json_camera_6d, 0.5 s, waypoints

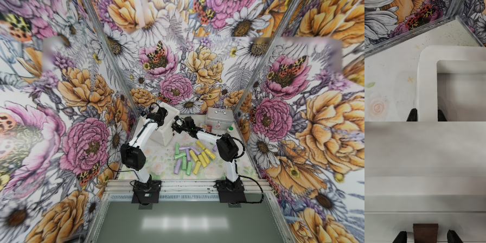R -74 35 898, -82 -13 56, 50 -66 57, 42. L -261 24 819, -61 11 79, 50 -72 48, 17. Camera 901, 1 -65 -76
{"right": {"position": [-0.074, 0.035, 0.898], "rotation": [-0.293, -0.742, -0.603, 0.498, -0.656, 0.566], "gripper": 0.042}, "left": {"position": [-0.261, 0.024, 0.819], "rotation": [-0.617, -0.686, -0.385, 0.497, -0.719, 0.485], "gripper": 0.017}}

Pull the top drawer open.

{"right": {"position": [-0.068, 0.041, 0.896], "rotation": [-0.299, -0.750, -0.590, 0.500, -0.649, 0.573], "gripper": 0.005}, "left": {"position": [-0.260, 0.024, 0.820], "rotation": [-0.623, -0.689, -0.372, 0.501, -0.715, 0.487], "gripper": 0.003}}
